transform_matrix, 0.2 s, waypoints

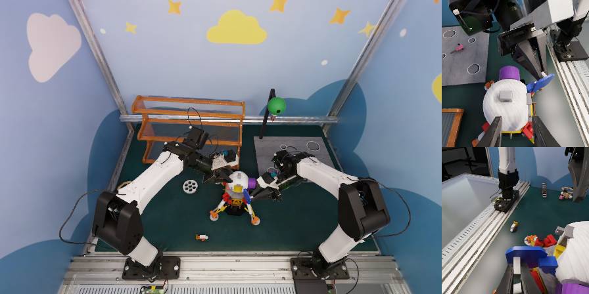R 200 -61 185, -36 87 -34, 92 38 0, 6. L 256 28 240, -6 -82 -57, -100 8 0, 34. Camera -138 74 882, 64 -2 -77, 0 -100 2
right matrix: -0.129 0.925 -0.358 0.200 0.317 0.380 0.869 -0.061 0.940 -0.001 -0.342 0.185; gripper: 0.006
left matrix: -0.049 -0.997 -0.065 0.256 -0.568 0.081 -0.819 0.028 0.821 -0.004 -0.570 0.240; gripper: 0.034

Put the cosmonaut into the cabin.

right matrix: -0.129 0.925 -0.358 0.200 0.317 0.381 0.869 -0.061 0.940 -0.001 -0.342 0.185; gripper: 0.000
left matrix: -0.025 -0.999 -0.024 0.238 -0.757 0.035 -0.652 0.059 0.653 0.002 -0.758 0.208; gripper: 0.036
